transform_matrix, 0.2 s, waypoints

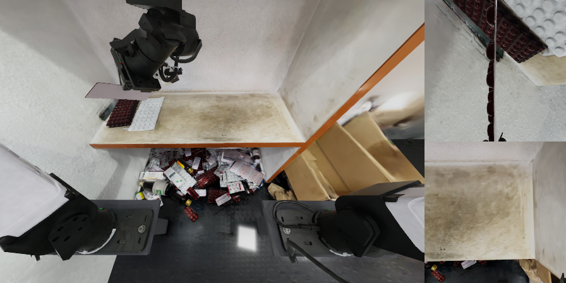R 280 -175 690, 50 -1 -87, 0 -100 1, 92. L 304 229 517, 17 77 -62, -69 -36 -63, 4. Camera 1 1 688, 58 1 -81, 0 -100 -1
right matrix: 0.867 -0.001 0.498 0.280 0.004 -1.000 -0.010 -0.175 0.498 0.010 -0.867 0.690; gripper: 0.092
left matrix: 0.708 -0.686 0.165 0.304 -0.528 -0.359 0.770 0.229 -0.469 -0.633 -0.617 0.517; gripper: 0.004

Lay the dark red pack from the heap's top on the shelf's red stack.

left matrix: 0.932 -0.327 0.157 0.340 -0.307 -0.484 0.819 0.254 -0.192 -0.811 -0.552 0.498; gripper: 0.000
